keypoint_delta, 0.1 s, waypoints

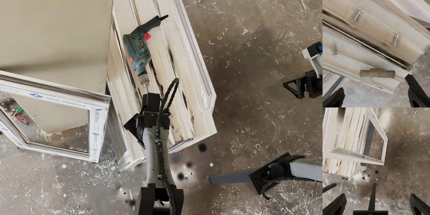R 590 697 331, -22 88 42, 90 1 44, 93. L 141 967 181, 0 100 2, 71 1 -70, 93. Camera 1622, 21 94 29, 98 -22 0

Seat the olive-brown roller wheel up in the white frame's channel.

L501503500501499496500501496
